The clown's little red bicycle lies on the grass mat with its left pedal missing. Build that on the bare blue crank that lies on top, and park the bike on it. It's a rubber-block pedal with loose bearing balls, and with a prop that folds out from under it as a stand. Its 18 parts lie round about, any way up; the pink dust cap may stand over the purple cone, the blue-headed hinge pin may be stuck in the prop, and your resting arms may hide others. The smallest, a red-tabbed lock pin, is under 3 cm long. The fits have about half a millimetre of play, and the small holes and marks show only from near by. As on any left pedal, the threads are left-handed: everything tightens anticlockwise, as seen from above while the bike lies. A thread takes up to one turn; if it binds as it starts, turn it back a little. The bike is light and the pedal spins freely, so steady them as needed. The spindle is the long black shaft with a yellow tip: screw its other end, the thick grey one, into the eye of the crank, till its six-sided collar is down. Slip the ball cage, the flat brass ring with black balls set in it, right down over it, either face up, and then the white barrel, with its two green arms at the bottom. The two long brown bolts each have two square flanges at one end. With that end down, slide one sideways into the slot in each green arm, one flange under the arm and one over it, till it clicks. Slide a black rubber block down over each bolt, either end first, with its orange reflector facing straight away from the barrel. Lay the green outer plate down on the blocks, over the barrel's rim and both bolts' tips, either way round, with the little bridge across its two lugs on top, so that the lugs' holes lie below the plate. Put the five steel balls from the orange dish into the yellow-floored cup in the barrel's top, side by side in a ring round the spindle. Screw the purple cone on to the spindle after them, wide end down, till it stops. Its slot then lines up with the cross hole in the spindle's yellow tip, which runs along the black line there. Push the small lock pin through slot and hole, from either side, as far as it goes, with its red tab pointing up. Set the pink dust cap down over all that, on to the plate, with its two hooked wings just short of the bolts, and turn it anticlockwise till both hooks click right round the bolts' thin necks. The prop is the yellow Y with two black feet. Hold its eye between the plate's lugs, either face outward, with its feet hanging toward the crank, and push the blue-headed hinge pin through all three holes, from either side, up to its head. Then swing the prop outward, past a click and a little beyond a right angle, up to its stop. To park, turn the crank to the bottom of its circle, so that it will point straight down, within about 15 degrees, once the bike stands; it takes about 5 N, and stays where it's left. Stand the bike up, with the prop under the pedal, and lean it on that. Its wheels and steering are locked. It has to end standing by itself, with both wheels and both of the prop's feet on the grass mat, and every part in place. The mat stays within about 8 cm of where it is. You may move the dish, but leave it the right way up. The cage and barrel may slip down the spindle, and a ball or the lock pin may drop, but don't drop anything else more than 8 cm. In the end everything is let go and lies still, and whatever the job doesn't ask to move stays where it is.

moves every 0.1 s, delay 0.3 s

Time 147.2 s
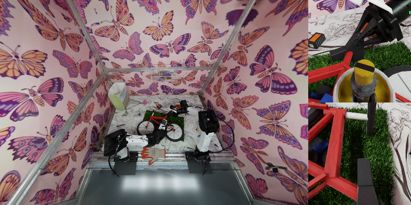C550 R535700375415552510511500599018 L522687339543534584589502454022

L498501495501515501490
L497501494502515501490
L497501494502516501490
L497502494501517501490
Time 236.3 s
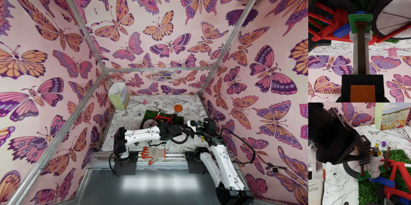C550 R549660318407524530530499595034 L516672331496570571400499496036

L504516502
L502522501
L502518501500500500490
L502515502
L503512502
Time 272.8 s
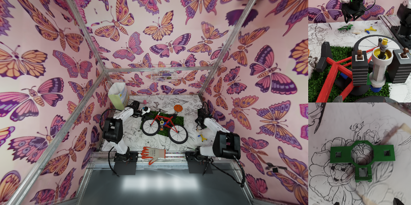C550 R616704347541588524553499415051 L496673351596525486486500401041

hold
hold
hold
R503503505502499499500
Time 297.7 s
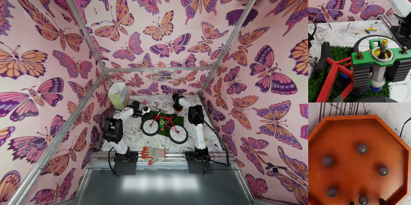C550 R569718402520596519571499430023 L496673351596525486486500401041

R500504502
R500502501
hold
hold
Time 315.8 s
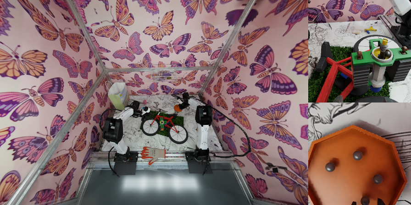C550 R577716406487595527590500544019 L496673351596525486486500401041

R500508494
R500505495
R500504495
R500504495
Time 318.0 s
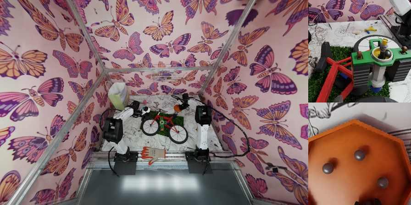C550 R577719405487596525590501544011 L496673351596525486486500401041

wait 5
R499493495498500500500
R498487490496499500500
R488470491500497502500
R478453495505494504500
R464438492511490506500
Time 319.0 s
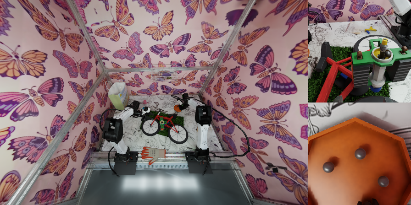C550 R577719404487596524590502544009 L496673351596525486486500401041

R453424489515487509500
R462433494515490509500
R461437490515489510500
R460444482513488510500
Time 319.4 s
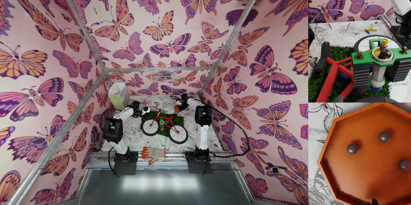C550 R572714398486597518588503548009 L496673351596525486486500401041

R456444471513485511500
R450435469516483513500
R461443481515487512500
R464445480515487513500
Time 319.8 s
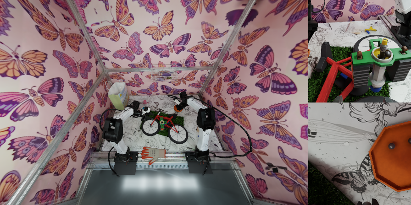C550 R563702393480595523583504555009 L496673351596525486486500401041

R463449474514486513500
R464452466513485513500
R463448467515485513500
R466448470515485514500
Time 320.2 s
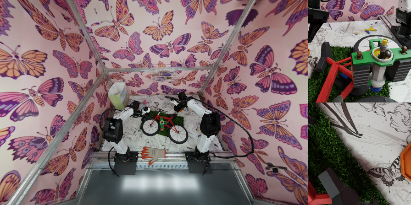C550 R551690382470592526574505567009 L496673351596525486486500401041

R476459483513490512500
R476463482512490512500
R474465477513489512500
R470462469513487512500
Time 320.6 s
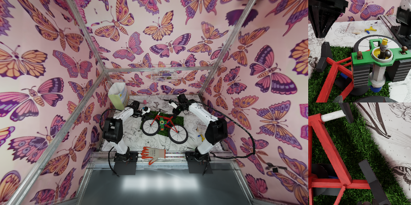C550 R544681369461588527565506576009 L496673351596525486486500401041

R473460475514488512500
R472461476514488514500
R471467473513488514500
R467470468512487514500
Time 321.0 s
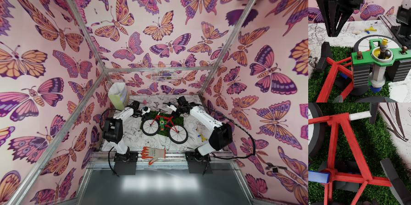C550 R539679361456586526559506580009 L496673351596525486486500401041

R470468474512489514500
R473468479512490514500
R477471483510492513500
R478474483509493513500
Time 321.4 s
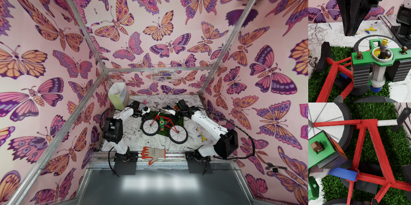C550 R532675350448582524548504588009 L496673351596525486486500401041

R479474485508493513500
R482474488508494513500
R483473491508495512500
R484474492508496512500
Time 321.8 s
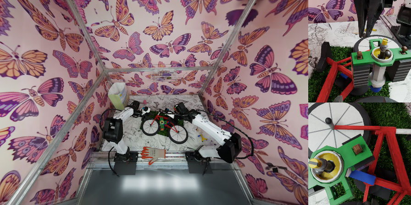C550 R528674343443579523541503591009 L496673351596525486486500401041

R484474492508496512500
R485474493507496512500
R485474493507496512500
R486475495507496511500
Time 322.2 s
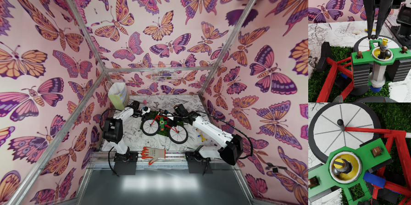C550 R526674339441577522538503592009 L496673351596525486486500401041

R488476496507497511500
R489476498507497511500
R490476499506498510500
R490476499506498510500
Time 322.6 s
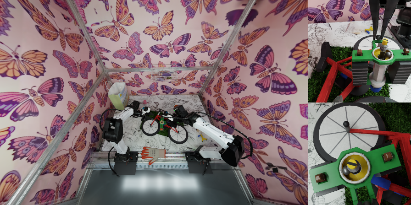C550 R524673337439576521536503593009 L496673351596525486486500401041

R490476499506498510500
R491478500506498509500
R493484501504498507500
R496493502502499503500
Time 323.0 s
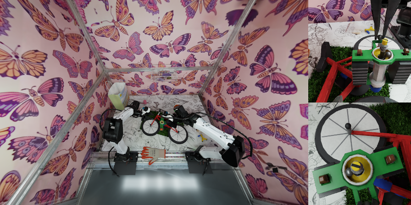C550 R524673337438576522536503593009 L496673351596525486486500401041

R498499501
hold
hold
hold
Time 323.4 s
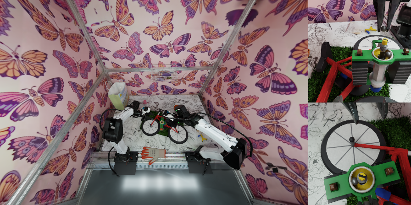C550 R522667337432569524534501594009 L496673351596525486486500401041

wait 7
R496504503501500500500
R492506504501500501500
R492505505
R494507504
R496507503
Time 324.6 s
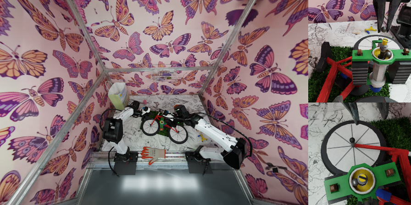C550 R522667337432569524534501594009 L496673351596525486486500401041

R496509502
R496510502
R496509502501501500500
R497507503
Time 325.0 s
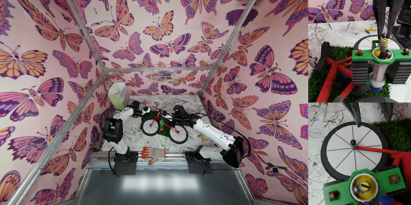C550 R519669337431569523533501595009 L496673351596525486486500401041

R498505503500501499500
R500503503
R500502502
hold
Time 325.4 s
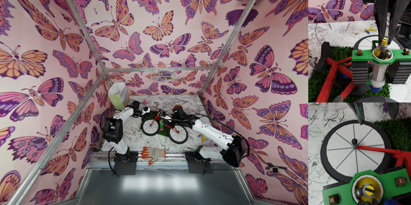C550 R518672337431569523532501595009 L496673351596525486486500401041

hold
hold
R500500501501500500507
R500499501501500500507
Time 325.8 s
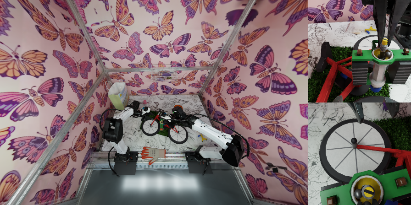C550 R518672337432569523533501594009 L496673351596525486486500401041

R500499501501500501505
hold
hold
hold
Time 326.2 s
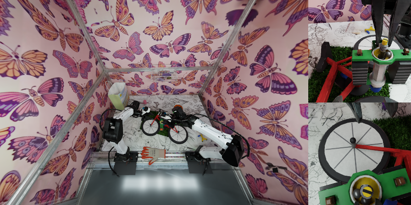C550 R518673337432570523533501594015 L496673351596525486486500401041

hold
hold
hold
hold
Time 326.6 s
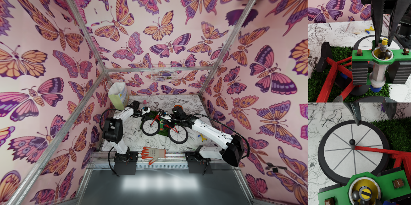C550 R518672338432569524533500594015 L496673351596525486486500401041

hold
R506498494498499498500
R512496490496498497500
R517491499498499495500
R519484510500499495500
R516484527502501495500
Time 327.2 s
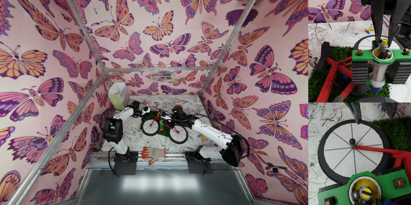C550 R518673338432569524533500594015 L496673351596525486486500401041

R513491536501501494500
R510503536499501493500
R511511536497501492500
R512512536497501492500
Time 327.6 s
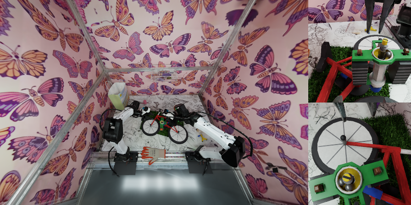C550 R523668341435571526535498594015 L496673351596525486486500401041

R512511539498501493500
R514513539498501493500
R517516538497502493500
R518516538497502492500
